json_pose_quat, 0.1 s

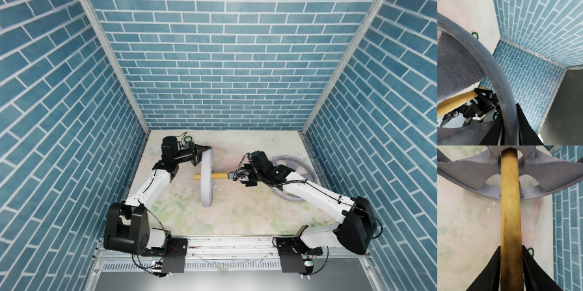R 282 -40 171, 42 50 -76, 87 4 50, 29. L 355 108 281, 40 -90 -14, 43 5 90, 16. Camera -109 75 879, 63 -2 -77, -1 -100 1
{"right": {"position": [0.282, -0.040, 0.171], "rotation": [0.001, 0.599, 0.722, 0.345], "gripper": 0.029}, "left": {"position": [0.355, 0.108, 0.281], "rotation": [0.655, 0.688, 0.312, -0.004], "gripper": 0.016}}

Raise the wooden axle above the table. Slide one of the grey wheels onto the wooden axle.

{"right": {"position": [0.283, -0.039, 0.172], "rotation": [0.002, 0.599, 0.721, 0.349], "gripper": 0.000}, "left": {"position": [0.355, 0.108, 0.279], "rotation": [0.653, 0.689, 0.314, -0.007], "gripper": 0.000}}
